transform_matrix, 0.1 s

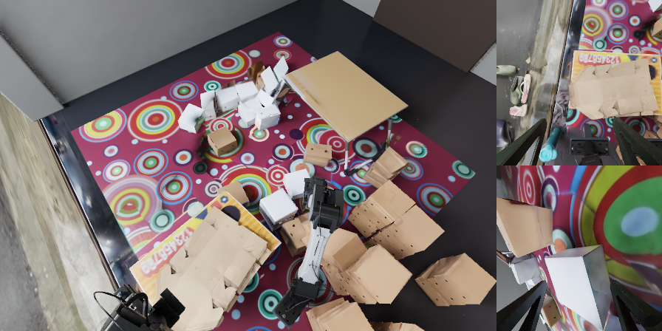R 249 -579 88, 35 -55 -76, -50 58 -65, 90. L 269 196 506, 47 2 -88, 2 -100 -2, 92. Camera 85 36 1260, 35 -37 -86, -72 -69 0
right matrix: -0.794 -0.498 0.349 0.249 -0.604 0.579 -0.548 -0.579 0.071 -0.646 -0.760 0.088; gripper: 0.090
left matrix: 0.880 0.015 0.474 0.269 0.005 -1.000 0.024 0.196 0.475 -0.019 -0.880 0.506; gripper: 0.092

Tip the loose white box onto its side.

right matrix: -0.790 -0.520 0.325 0.254 -0.605 0.573 -0.554 -0.588 0.102 -0.634 -0.767 0.063
left matrix: 0.880 0.015 0.475 0.269 0.005 -1.000 0.023 0.196 0.475 -0.018 -0.880 0.506
